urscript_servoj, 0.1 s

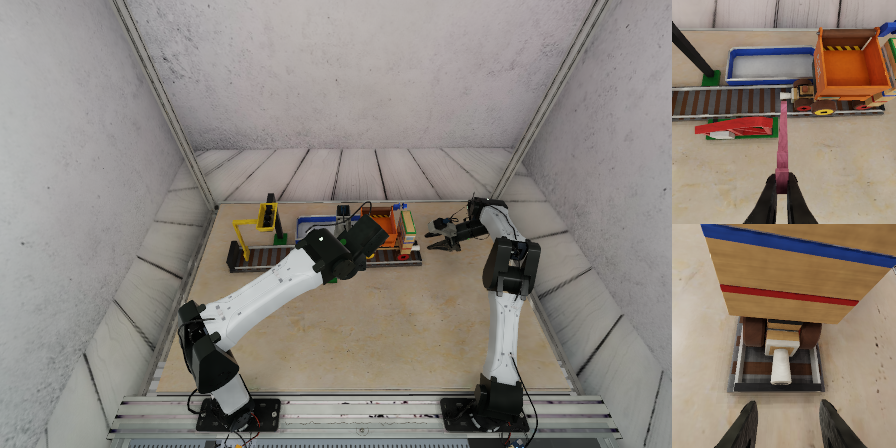R joints -10 148 131 -78 -54 -111, 497 -258 74, 9 81 -58, 98 3 20, 43. L joints -53 96 101 -65 -33 -44, 310 44 277, 69 0 -73, 0 -100 0, 7. Camera -125 54 880, 66 1 -75, 0 -100 -1
servoj([-0.1744, 2.5912, 2.2878, -1.3627, -0.9442, -1.9382]) # right
rq_move(137) # right
servoj([-0.9200, 1.6762, 1.7570, -1.1318, -0.5761, -0.7705]) # left
rq_move(234) # left

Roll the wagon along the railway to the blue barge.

servoj([-0.1738, 2.6014, 2.3014, -1.4043, -0.9817, -1.9446]) # right
rq_move(136) # right
servoj([-0.9094, 1.6513, 1.7563, -1.1473, -0.5910, -0.7643]) # left
rq_move(255) # left
